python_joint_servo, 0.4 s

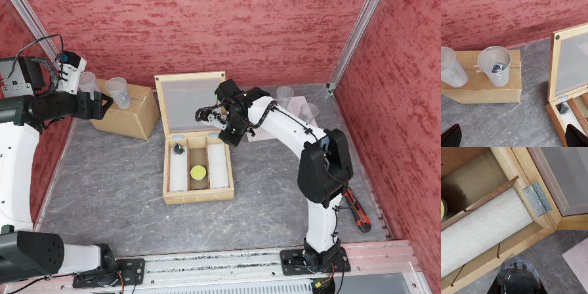R joints 31 112 99 -60 -2 -30, 374 -70 130, 22 19 -96, 87 -48 11, 23. L joints 8 81 93 -53 22 16, 384 297 335, 75 -26 -60, -32 -95 2, 93. Camera -114 -22 821, 55 -2 -83, -5 -100 -1
right.servo_j([0.545, 1.955, 1.731, -1.050, -0.043, -0.530])
right.gripper.move(0.023)
left.servo_j([0.147, 1.406, 1.615, -0.917, 0.385, 0.282])
left.gripper.move(0.093)

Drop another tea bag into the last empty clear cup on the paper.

right.servo_j([0.364, 1.886, 1.679, -0.910, -0.143, -0.485])
right.gripper.move(0.000)
left.gripper.move(0.094)
